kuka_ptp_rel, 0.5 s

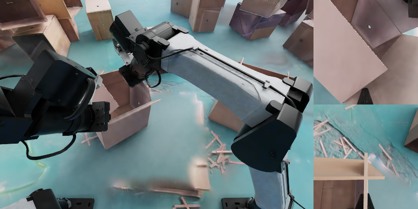R joints 47 126 130 -58 7 5, 397 81 210, 48 34 -81, 62 -78 4, 3. L joints -44 67 70 -63 -10 -40, 224 138 223, 47 -21 -86, -7 -98 20, 0. Camera 37 -7 554, 57 1 -82, 0 -100 -2

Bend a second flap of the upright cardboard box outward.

R: PTP_REL {A1 -3.68, A2 -2.00, A3 -4.99, A4 4.33, A5 -10.22, A6 3.14}
R: GRIP(0.0)
L: PTP_REL {A1 -12.36, A2 -0.91, A3 -7.41, A4 4.32, A5 -5.86, A6 -10.94}
